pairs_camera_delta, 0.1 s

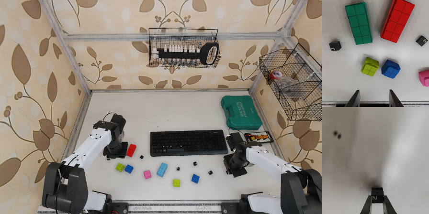R 341 319 867, 1 64 77, 27 74 -61, 14. L -200 239 839, 1 64 77, 100 0 -1, 36. Camera 905, -1 -63 -78

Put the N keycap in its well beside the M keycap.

R: position x=-1 y=-15 z=-23 rotation rx=+0.0 ry=-0.2 rz=+0.1 grip=-14 | L: position x=+0 y=+0 z=+0 grip=-1
